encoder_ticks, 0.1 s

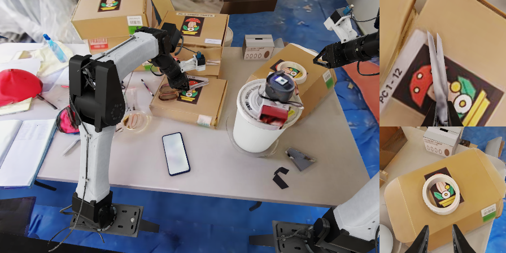R joints -12 113 106 -49 -23 -30, 506 -338 207, 58 28 -76, 42 -91 -1, 32. L joints -16 133 118 -61 20 50, 475 105 86, 13 -38 -91, -94 -35 2, 15. Camera -26 11 621, 51 10 -85, 10 -99 -5
1911,3333,3253,1489,1784,1708,32,1866,3564,3395,1354,2270,2622,15

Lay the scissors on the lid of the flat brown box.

1911,3333,3253,1489,1784,1708,33,1864,3560,3400,1351,2277,2624,9
